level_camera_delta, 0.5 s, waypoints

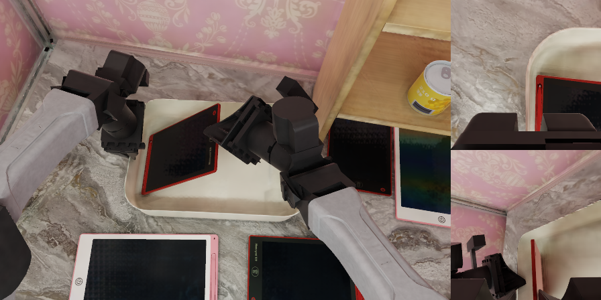R -18 610 314, -59 43 68, 56 83 -4, 28. L -190 709 318, 1 97 24, 100 0 -4, 2. Camera 775, 0 91 42, 100 -1 0

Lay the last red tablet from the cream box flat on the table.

R493532497495495492472 L500499500500500500498
